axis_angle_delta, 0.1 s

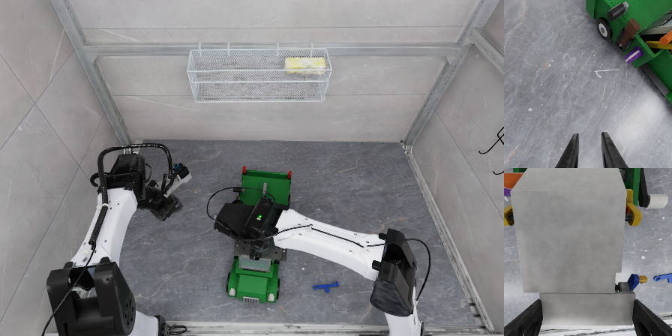R 221 42 156, 29 -4 -96, -13 -99 0, 83. L 339 284 182, 38 -36 -85, -69 -72 0, 24. Camera -111 65 899, 63 0 -78, 0 -100 0

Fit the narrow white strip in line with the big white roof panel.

right position: 0.0 0.1 0.0; rotation: -0.42 0.64 -0.64 0.3; gripper: 4.2
left position: 0.0 0.0 0.0; gripper: 2.4
